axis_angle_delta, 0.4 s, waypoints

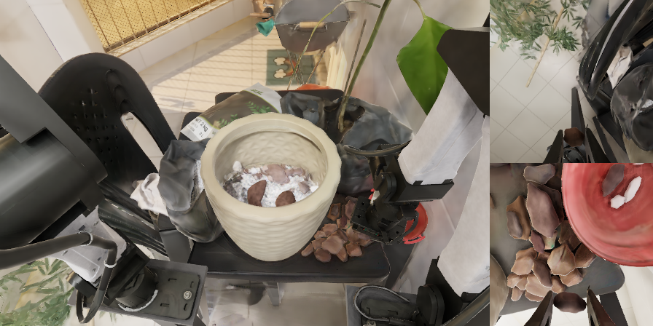R 219 -184 72, 13 8 -99, -29 -95 -11, 32. L 112 446 356, 15 22 -96, 83 -55 0, 19. Camera -112 -13 707, 61 16 -77, 16 -98 -8

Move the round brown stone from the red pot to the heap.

right position: -1.7 3.4 -2.6; rotation: 0.72 0.12 -0.69 4.6; gripper: 0.0
left position: 0.0 0.0 0.0; rotation: 0.42 0.88 0.22 0.1; gripper: 0.0
